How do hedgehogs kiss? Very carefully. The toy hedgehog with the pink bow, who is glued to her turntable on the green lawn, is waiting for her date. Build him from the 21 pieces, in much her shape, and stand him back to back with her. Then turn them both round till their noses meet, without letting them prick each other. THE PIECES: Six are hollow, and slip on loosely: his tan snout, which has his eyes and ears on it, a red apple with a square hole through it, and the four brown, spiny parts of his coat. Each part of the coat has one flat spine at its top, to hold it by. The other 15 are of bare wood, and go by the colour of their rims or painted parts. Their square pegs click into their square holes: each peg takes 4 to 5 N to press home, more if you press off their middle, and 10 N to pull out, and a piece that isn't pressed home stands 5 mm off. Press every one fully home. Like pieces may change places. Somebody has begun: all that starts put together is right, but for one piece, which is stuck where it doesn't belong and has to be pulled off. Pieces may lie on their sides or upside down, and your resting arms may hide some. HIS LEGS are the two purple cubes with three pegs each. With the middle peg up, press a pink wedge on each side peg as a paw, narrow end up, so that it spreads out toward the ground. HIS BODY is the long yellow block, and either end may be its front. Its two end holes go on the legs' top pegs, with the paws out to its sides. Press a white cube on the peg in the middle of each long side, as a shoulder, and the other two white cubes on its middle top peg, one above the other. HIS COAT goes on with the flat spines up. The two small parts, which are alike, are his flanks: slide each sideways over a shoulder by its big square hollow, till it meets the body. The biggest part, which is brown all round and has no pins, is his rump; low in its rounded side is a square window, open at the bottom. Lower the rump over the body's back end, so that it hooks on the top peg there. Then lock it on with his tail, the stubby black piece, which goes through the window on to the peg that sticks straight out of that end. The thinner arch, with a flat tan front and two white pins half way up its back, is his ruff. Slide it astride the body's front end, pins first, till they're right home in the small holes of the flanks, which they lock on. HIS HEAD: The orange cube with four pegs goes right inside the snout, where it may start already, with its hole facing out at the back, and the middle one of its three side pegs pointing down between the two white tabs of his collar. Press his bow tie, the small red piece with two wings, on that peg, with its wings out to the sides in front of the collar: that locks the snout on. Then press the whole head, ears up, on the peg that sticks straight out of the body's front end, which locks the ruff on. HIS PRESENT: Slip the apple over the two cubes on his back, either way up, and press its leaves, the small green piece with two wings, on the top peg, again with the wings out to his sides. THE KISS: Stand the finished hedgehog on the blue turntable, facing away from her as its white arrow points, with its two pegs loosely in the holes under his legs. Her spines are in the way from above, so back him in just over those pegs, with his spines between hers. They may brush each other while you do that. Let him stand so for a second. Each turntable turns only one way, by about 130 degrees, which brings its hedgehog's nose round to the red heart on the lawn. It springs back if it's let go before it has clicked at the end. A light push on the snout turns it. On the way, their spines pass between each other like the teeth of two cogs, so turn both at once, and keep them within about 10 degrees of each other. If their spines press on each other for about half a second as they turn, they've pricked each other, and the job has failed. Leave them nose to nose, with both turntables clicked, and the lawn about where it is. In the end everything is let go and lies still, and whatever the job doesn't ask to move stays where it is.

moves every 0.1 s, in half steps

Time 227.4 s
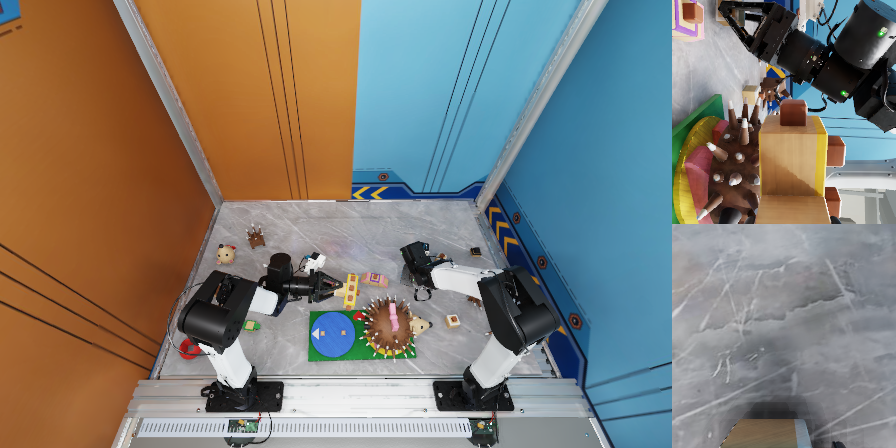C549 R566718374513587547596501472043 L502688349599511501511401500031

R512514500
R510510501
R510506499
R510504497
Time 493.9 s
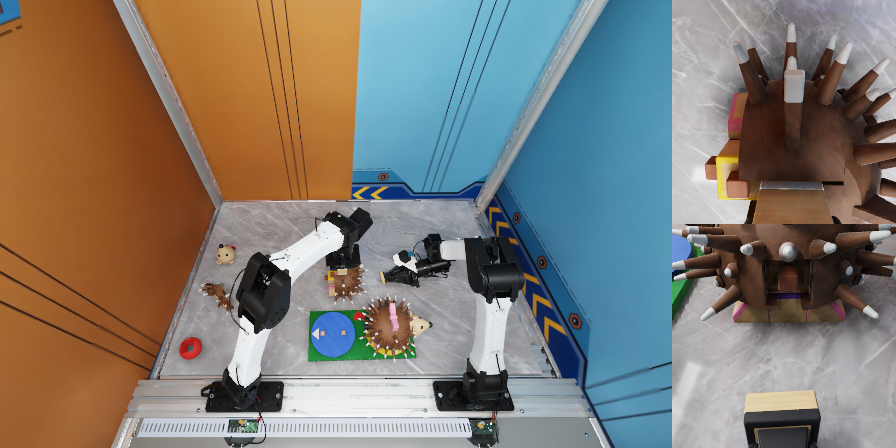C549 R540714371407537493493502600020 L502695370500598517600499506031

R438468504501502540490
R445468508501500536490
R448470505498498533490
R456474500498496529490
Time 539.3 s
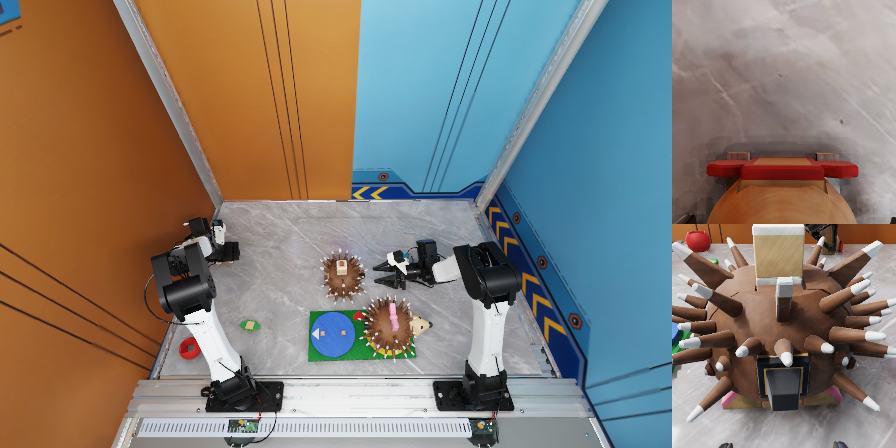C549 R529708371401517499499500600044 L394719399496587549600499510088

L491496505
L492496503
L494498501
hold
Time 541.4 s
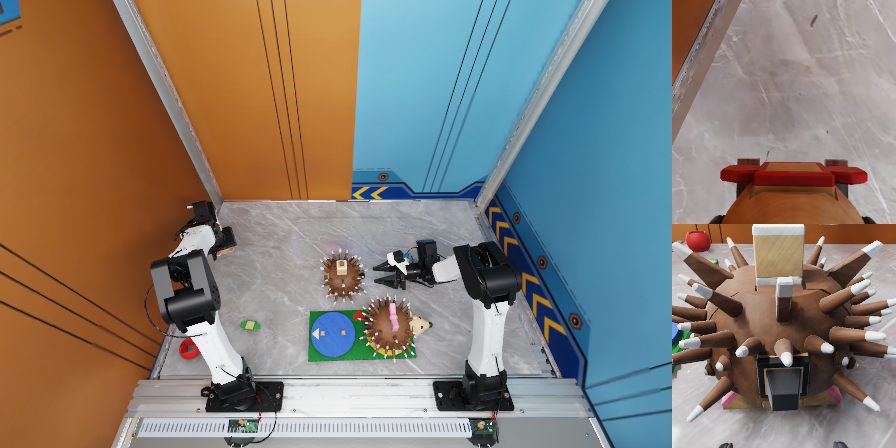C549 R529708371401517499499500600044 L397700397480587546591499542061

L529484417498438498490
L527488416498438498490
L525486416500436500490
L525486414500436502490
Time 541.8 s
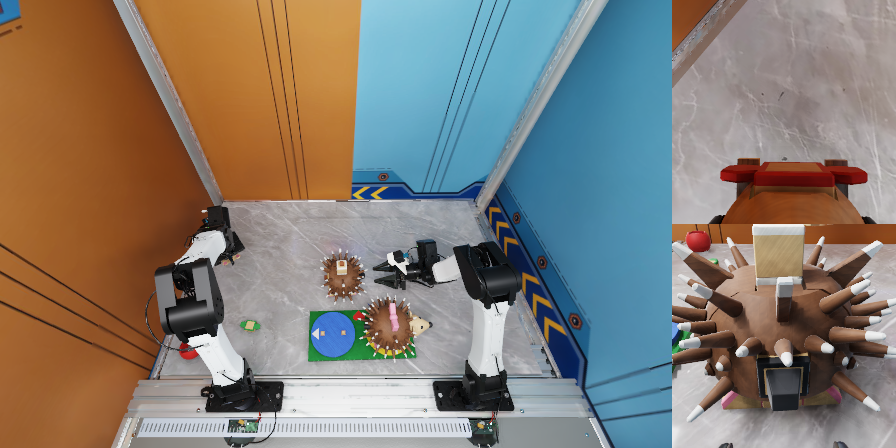C549 R529708371401517499499500600044 L403700387470588538576499565061

L524486412500436502490
L524488410500436502490
L522488408501434504490
L522496406499434504490
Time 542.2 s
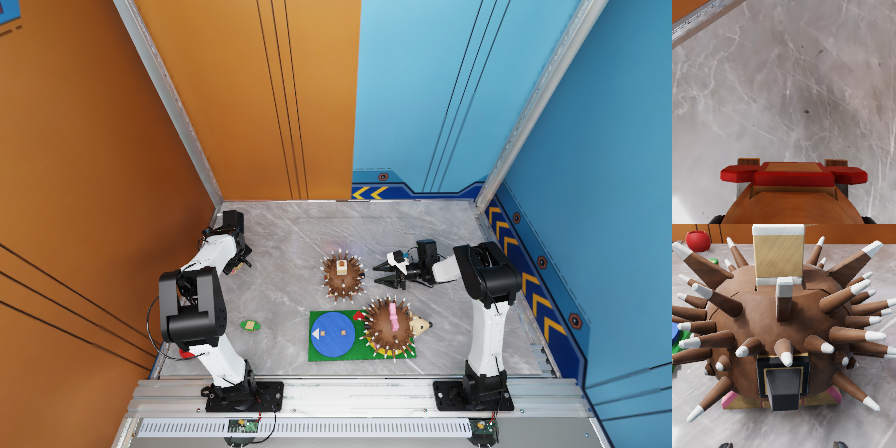C549 R529708371401517499499500600044 L409700378461588529556497583061

L519504405497434505490
L513524414497436505490
L504538423495436505490
L496530440495452507490
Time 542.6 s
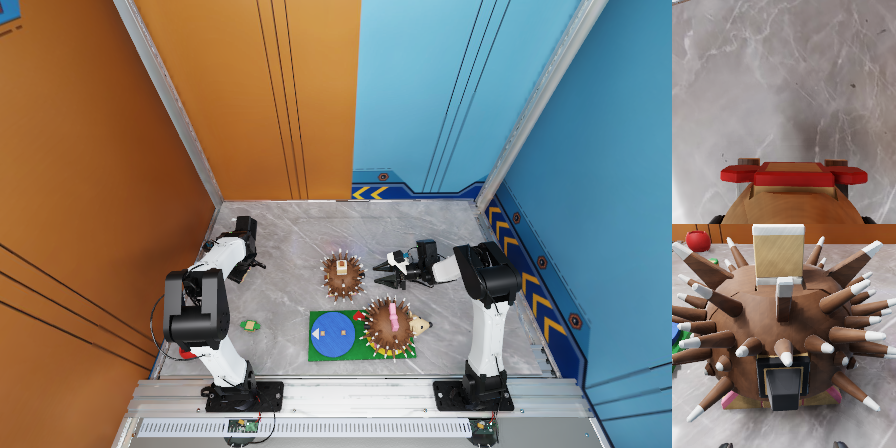C549 R529708371401517499499500600044 L413703371456588518531496595061

L492540453493456507490
L490544459491462505490
L491544461489464506490
L491534465489472506490
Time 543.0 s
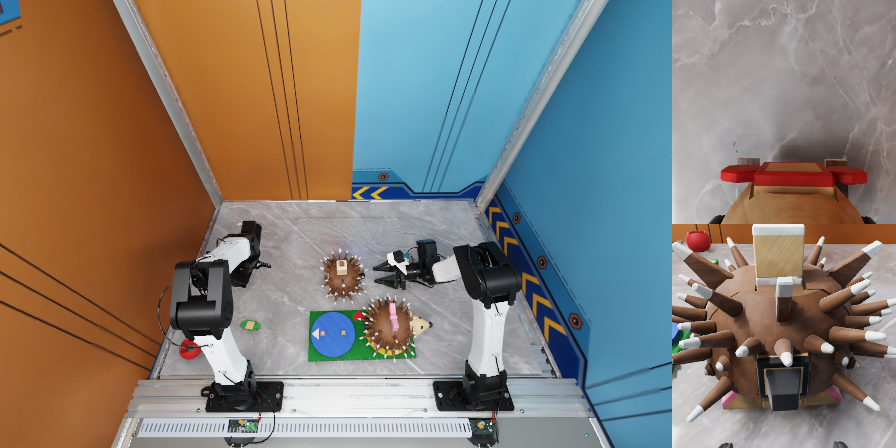C549 R529708371401517499499500600044 L413710369454588509513497599061

L492520471491480507490
L493512475493488509490
L493510479493494509490
L493512479493496507490
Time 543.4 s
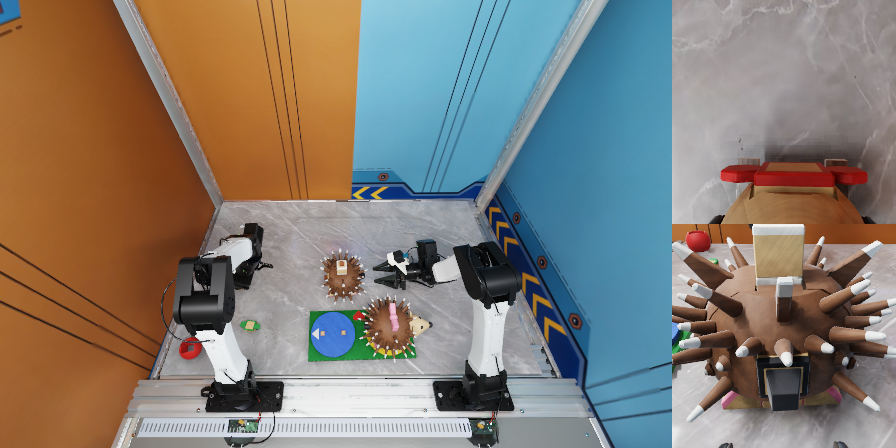C549 R529708371401517499499500600044 L413713369454588507507496600061

L491518477493498507490
L492520473491498507490
L492518471489498508490
L492514469489498508490
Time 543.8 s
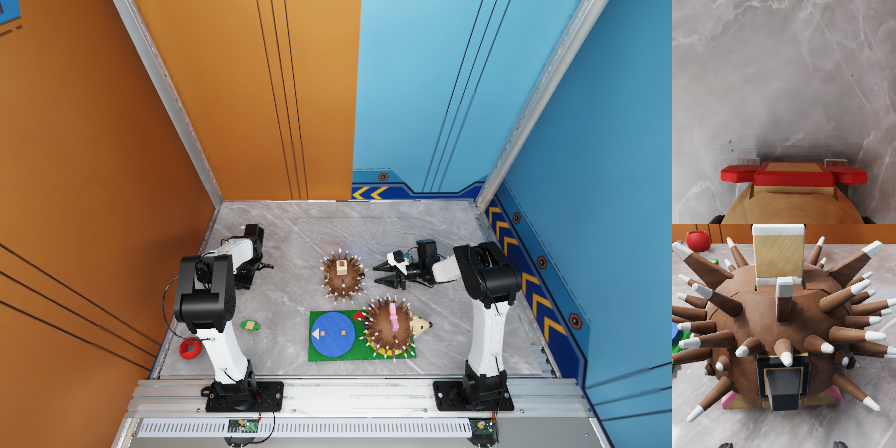C549 R529708371401517499499500600044 L413715369453588508507495600061

L492510469489500508490
L491506467489500508490
L491506467487500508490
L491504467487500508490
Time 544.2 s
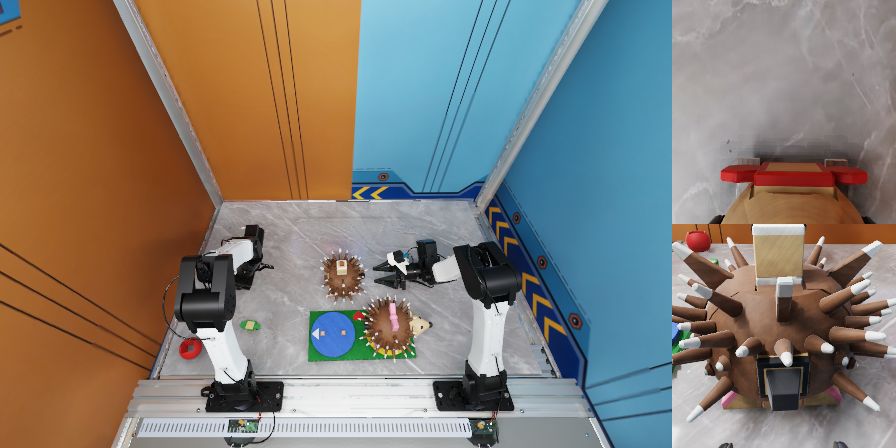C549 R529708371401517499499500600044 L413715369453588508507494600061

L491504467487500508490
L491504467487500508490
L491504467487500508490
L491504467487500508490
L494504471489500506490
L497502478492500503490
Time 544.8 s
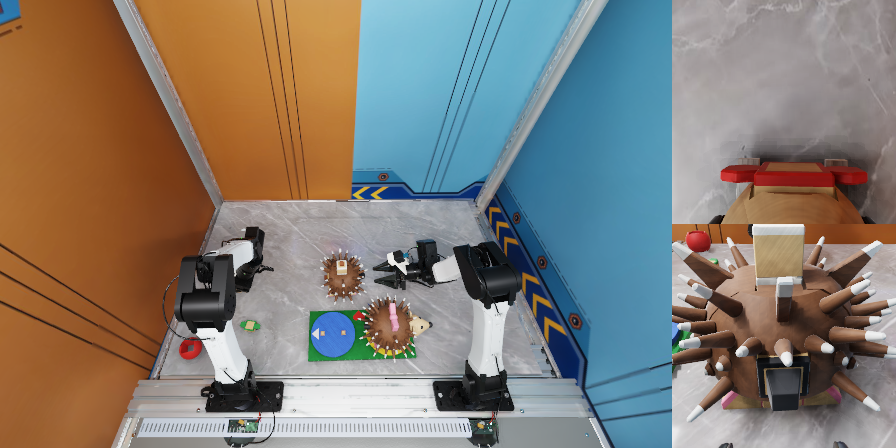C549 R529708371401517499499500600044 L412716367451587505506497600061

L498498486
L499498492
L499498492
L499498492
L499496494
L499496494
L499496494
L499496494
L499496494
L499496494
L499496494
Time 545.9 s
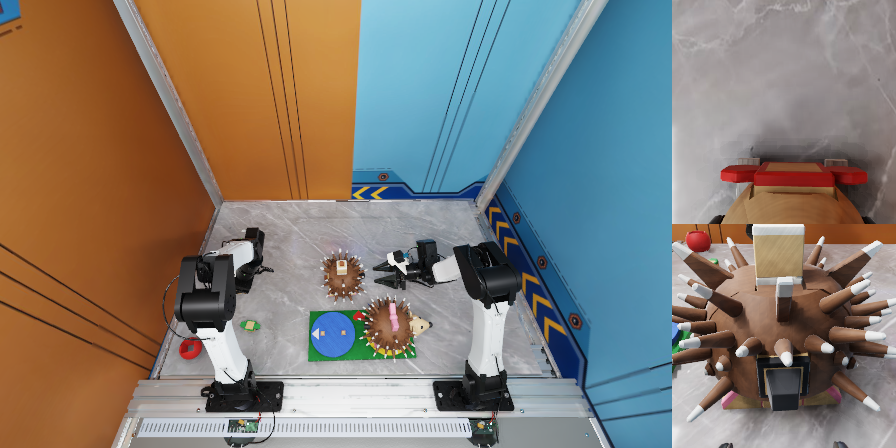C549 R529708371401517499499500600044 L412716366451587504506499600061

L499496496
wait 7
L500496502
L500496502
L500502502
L500508502
L498508502
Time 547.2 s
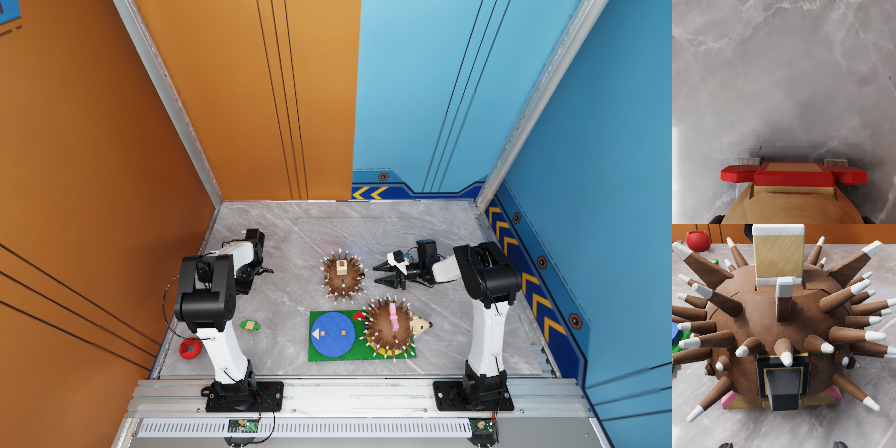C549 R529708371401517499499500600044 L412717365451587503506500600061

L499510504
L499512506
L499512508
L499510508
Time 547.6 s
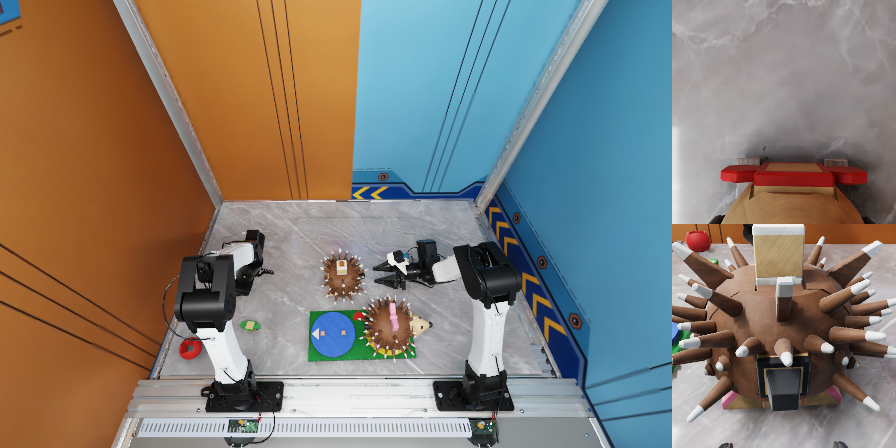C549 R529708371401517499499500600044 L412717365451587503506500600061

L499508508
L499508506
L499508506
L499508506
L499508506
L499508504
L499508506
L499508504
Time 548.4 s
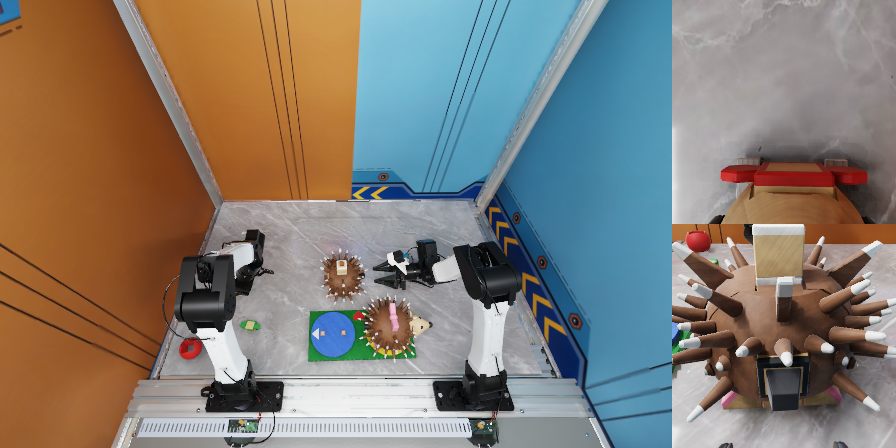C549 R529708371401517499499500600044 L412717365451587504506499600061

L501508504
L500508502
L500508502
L498510502
L496512503
L498512502
L498512502
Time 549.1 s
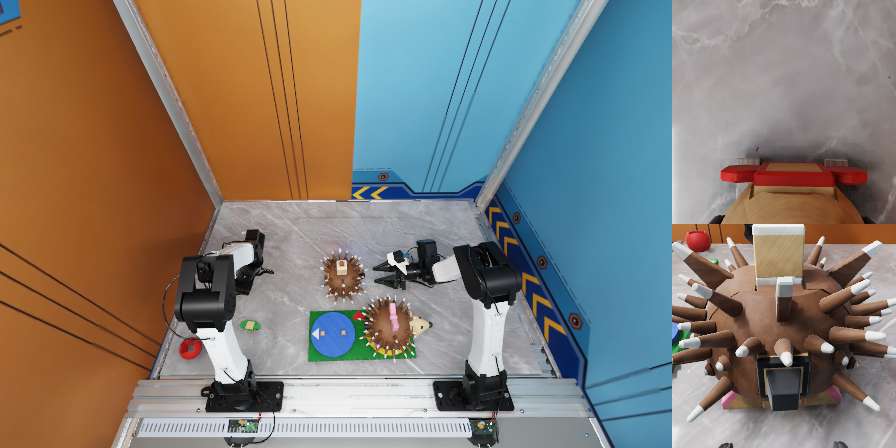C549 R529708371401517499499500600044 L412717365451587504506499600061

L500512502
L500512502
L500512500
L500512500
L498512500
L500512500
L500512500
L500512502
L498512500
L498512500
L500512500
L502512502
L502514502
L500514500
L500512500
L500512500
L500514500
L500512500
L500512500
L500514500
L500514500
L500512500
L500512500
L500512500
L500512500
L500512500
L500512500
L500510500
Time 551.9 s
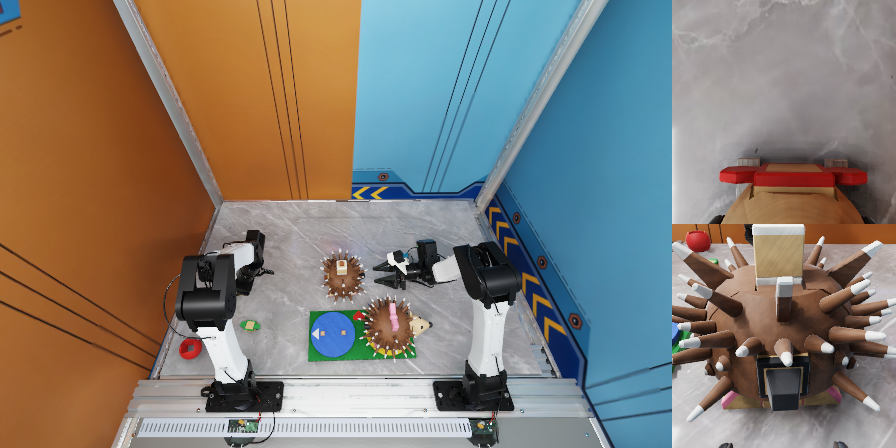C549 R529708371401517499499500600044 L412718365451587504506499600061

L500506500
L500506500
L500506500498500500526
L502506502498500500526
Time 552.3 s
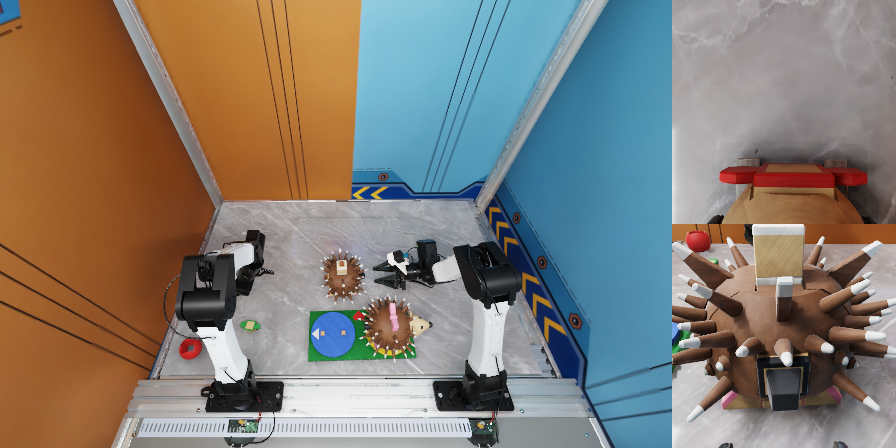C549 R529708371401517499499500600044 L412718365450587504506500600074

L502506502498500500522
L502504502
hold
hold
R500490500495508495500 L514472502
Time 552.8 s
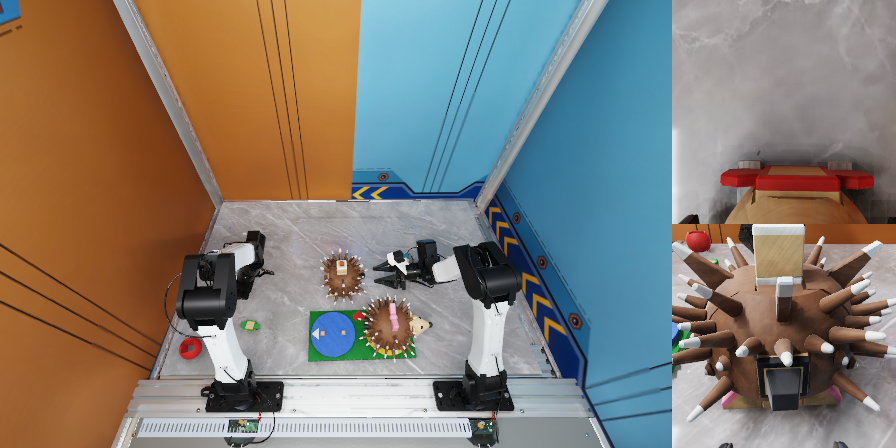C549 R529708371401517499499500600044 L412719365450587503506500600085

R498478500490516489500 L525446503504500499500
R498470500488522485500 L535420503
R497454510492528483500 L535400505506502499500
R494450515492530483500 L533388504504504499500
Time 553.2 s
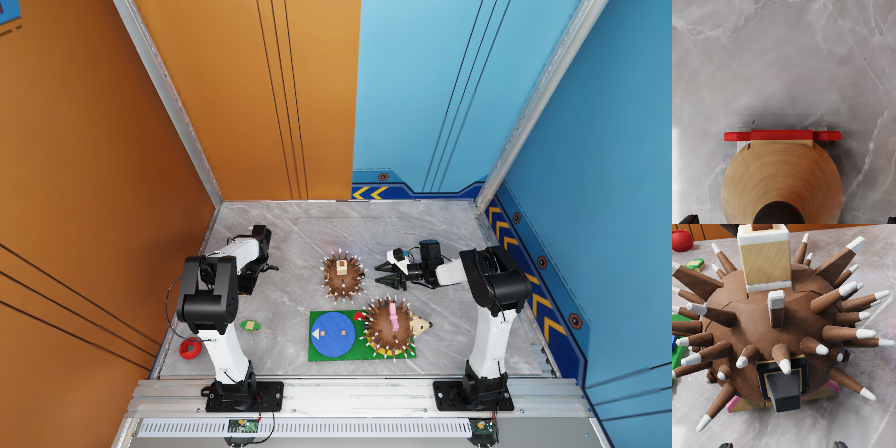C549 R530705370403524507509507599044 L417710367450587505509499600085

R493458511490530483500 L530394500500506500500
R493462509485532482500 L522398499492516501500
R493464507483534480500 L512398500484524500500
R493470505483530482500 L504406501484526500500
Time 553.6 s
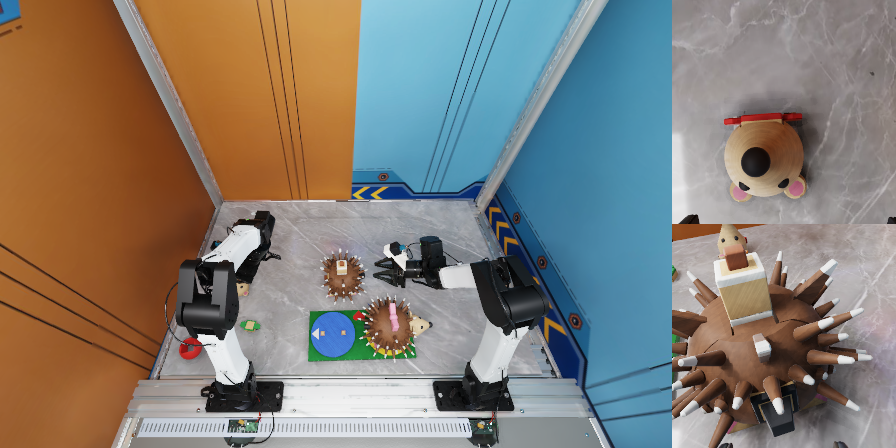C549 R529699371406531517521510597044 L420699369450587507515501599085

R488472504481534480500 L502402500482534502500
R486476502477538479500 L503404494476540503500
R488482500479532481500 L503416492480534503500
R488478500481536480506 L503410492480538503500
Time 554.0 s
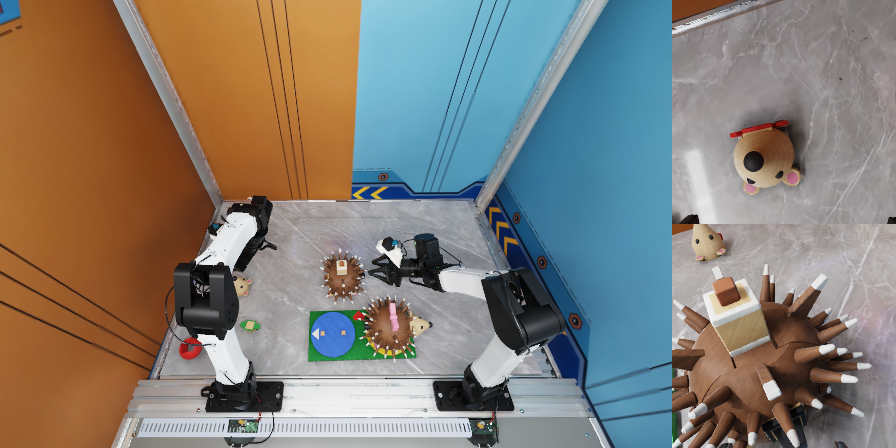C549 R525694370413542527536517592045 L420685372450586508531509595085

R486478504479540479506 L502408486476542501500
R489478506485534482500 L502424488480534501500
R485466508487536482500 L502424484480538499500
R484462512485540480500 L499428476474542500500
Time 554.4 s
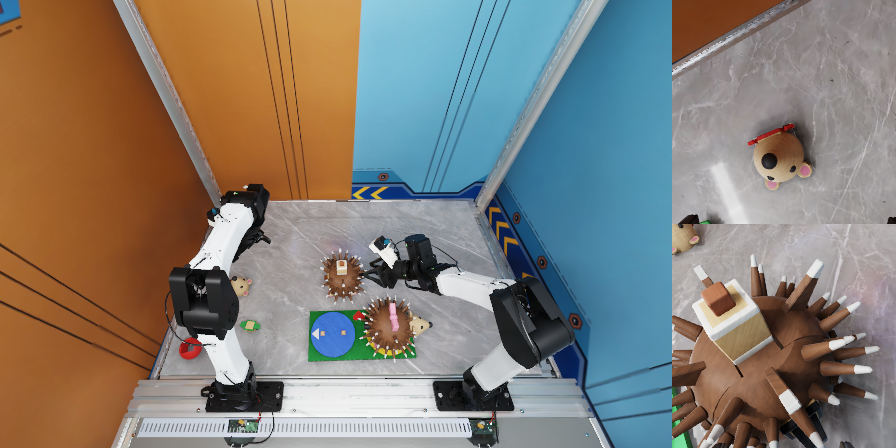C549 R522693368422554533551522584049 L420673372450586510547517587085

R477456511483546478500 L499430478471548498500
R473450506483548476500 L504434481473552496500
R479452507482552474506 L501458480469552494500
R485458506480554474506 L501472480469552492500
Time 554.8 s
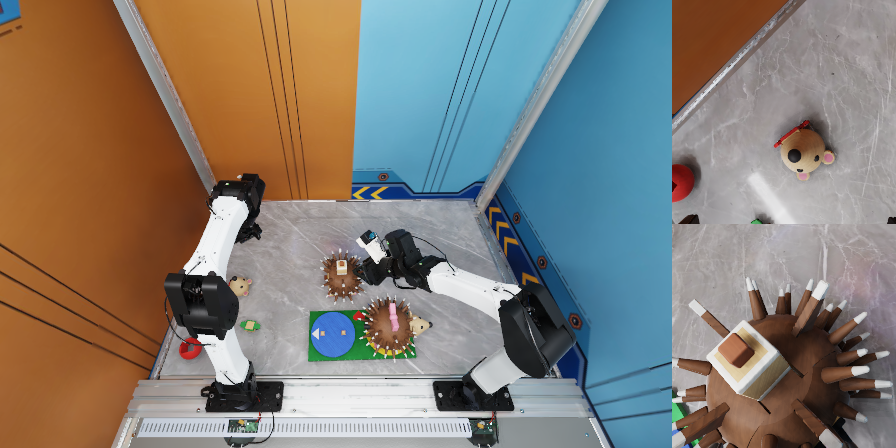C549 R515687367436566539566522571053 L420664371451587510565528570085

R488460504480554472506 L500482486468552490500
R490466501478554473500 L503488492470554490500
R492476499476554471500 L504492497472554490500
R494486497476554469500 L506498499474554489500
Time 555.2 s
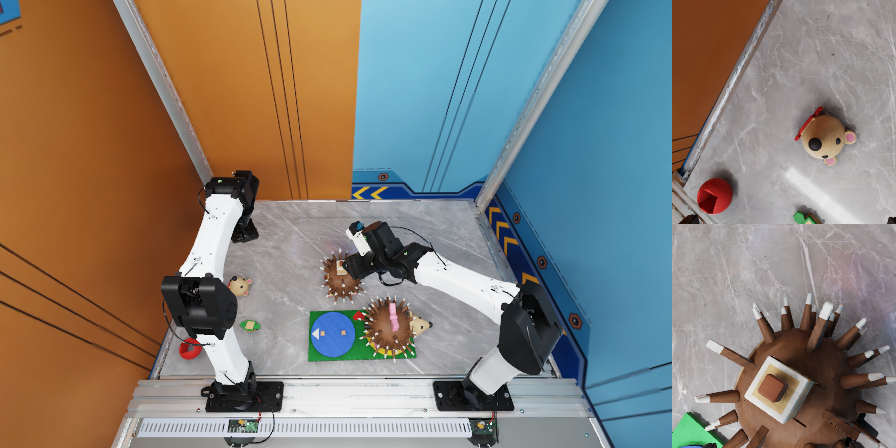C549 R508680366452576544582521554057 L419662369455589509580536548085

R497488492475554467500 L506500503474554489500
R497484490475552467500 L505500505476556489500
R497482490477552467500 L505498507478556489500
R498482488477552465500 L505498505478556489500
